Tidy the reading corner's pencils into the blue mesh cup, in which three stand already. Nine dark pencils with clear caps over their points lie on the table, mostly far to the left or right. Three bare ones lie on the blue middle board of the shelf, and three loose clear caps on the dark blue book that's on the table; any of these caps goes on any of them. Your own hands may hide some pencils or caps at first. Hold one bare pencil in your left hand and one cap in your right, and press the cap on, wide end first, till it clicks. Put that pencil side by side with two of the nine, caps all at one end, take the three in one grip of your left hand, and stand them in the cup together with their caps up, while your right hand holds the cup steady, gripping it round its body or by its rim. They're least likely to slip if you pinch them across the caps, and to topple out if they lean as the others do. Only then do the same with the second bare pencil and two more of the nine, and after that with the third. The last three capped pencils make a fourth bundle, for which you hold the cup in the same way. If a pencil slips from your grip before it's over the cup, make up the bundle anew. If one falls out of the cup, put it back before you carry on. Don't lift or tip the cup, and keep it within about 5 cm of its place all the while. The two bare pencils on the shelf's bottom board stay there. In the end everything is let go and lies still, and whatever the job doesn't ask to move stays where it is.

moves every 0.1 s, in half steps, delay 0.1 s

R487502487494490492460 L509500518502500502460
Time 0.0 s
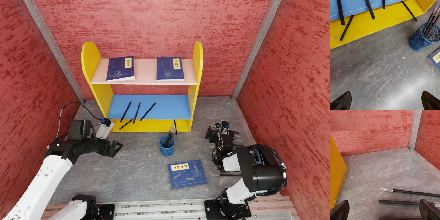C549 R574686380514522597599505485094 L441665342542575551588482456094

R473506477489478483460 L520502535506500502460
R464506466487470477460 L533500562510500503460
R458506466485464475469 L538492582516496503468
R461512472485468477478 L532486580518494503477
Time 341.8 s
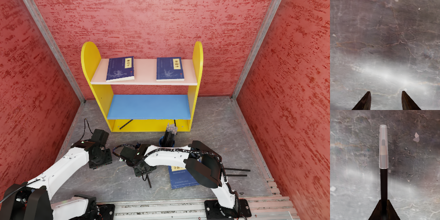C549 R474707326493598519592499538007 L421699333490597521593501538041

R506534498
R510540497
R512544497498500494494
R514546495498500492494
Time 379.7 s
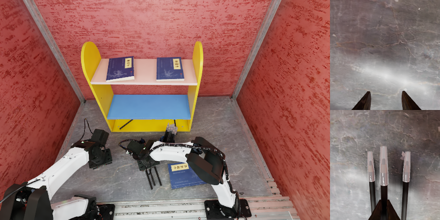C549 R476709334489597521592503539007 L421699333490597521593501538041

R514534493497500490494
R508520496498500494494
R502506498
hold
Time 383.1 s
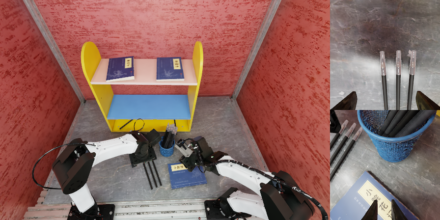C549 R520700338444577532561511579019 L473704337495599512593500536079

R510460547528452533500 L537504490492494502500
R502460544530452534500 L521504489492496502500
R490450542534452534500 L509502486494496502500
R486446543536456534500 L499500488494496504500
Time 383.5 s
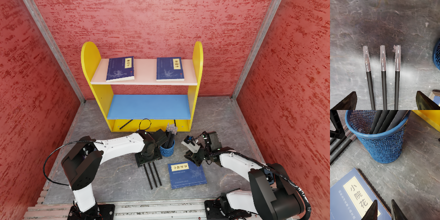C549 R527701345433569527548514586019 L478704337496599511593499537079

R488450539535462530500 L499500488494498504500
R485454525529470526500 L499500490494498504500
R477462519525474523500 L499500490
R473468515523476521500 L498502492
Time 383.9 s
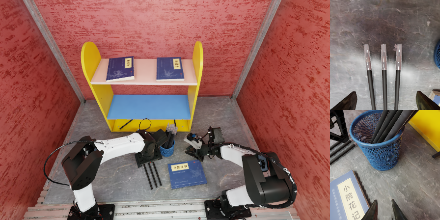C549 R527699350425562523537510592019 L478704337496599510593500538079

R471474519521478521500 L498502494
R473474521521480521500 L500502496
R473472523521482521500
R475472521521482521500
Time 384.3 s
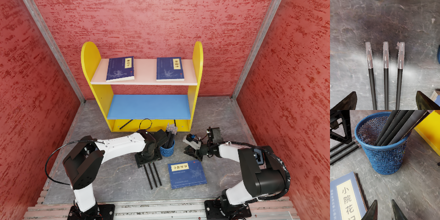C549 R525700350420557520529508595019 L478705336494600508592502539079

R479468519519486517500
R481466515517488515500
R485464513515490515500
R485466511513490513500
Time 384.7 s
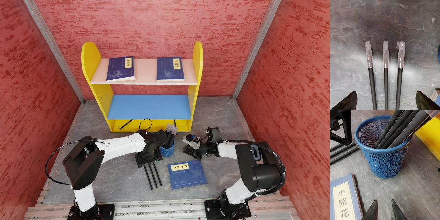C549 R524701352418554519526506596019 L478704336494600507592502539079

R486468509511492513500
R488470509509492512500
R490476505507494510500
R492484504506496506500
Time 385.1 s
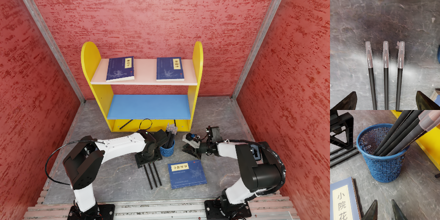C549 R523698353416550519523503597019 L478704336494600507592502539079

R496492500
hold
hold
hold
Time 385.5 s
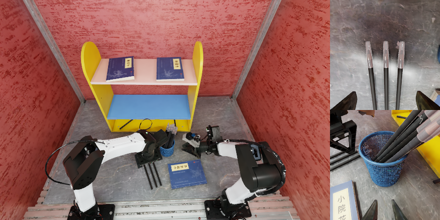C549 R522697353414548519522501598019 L478705336494600507592502539079

hold
R502500500498500500540 L495510514496500498500
R502500500498500500540 L489522525492500496500
R500500498500500500540 L484534539488502493500
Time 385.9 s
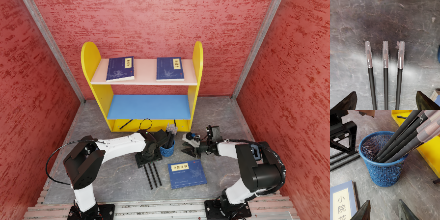C549 R522697353414548519522501598048 L478705336495600506592503539079

R500500500498500500535 L479542549484502491500
R486508503500500504526 L488538539488504491500
R472516507501500510509 L497534526492506492500
R453526512503500516500 L503528510496508492500
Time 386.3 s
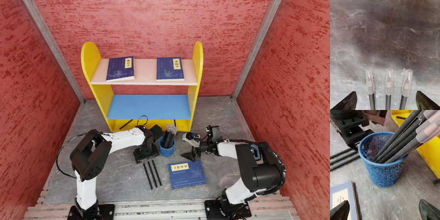C549 R521697354414547519522500598093 L474712342496600499591504541079

R444534507501500520500 L506524504500506494500
R447526509501502520500 L502522502500504496500
R455508516507504524500 L496518498
R461496518511504527500 L492516494
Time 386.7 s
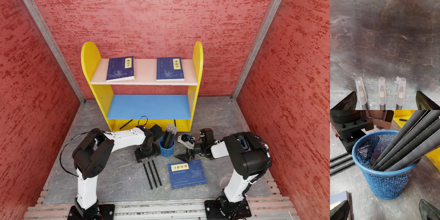C549 R514703355410541518521503598093 L476714344499600500592501540079

R465494514509504524500 L491514489
R474490509507504520500 L489514489
R478486507507502518500 L489514489
R482490505507502516500 L489514489
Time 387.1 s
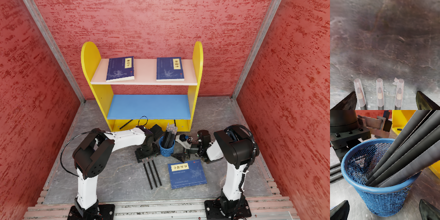C549 R509703357407531520521502598093 L476715344500600500592500539079

R482498501505502516500 L490510491
R480500499503502516500 L490510491
R480498499503502516500 L492510492
R486494499503502512500 L492508494
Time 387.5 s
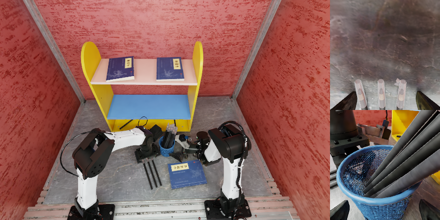C549 R507703358405524520521502598093 L476715344500600499592500539079

R492492500503504510500 L492510494
R496492502504504506500 L492510494
L492508494
R498504498 L492508494
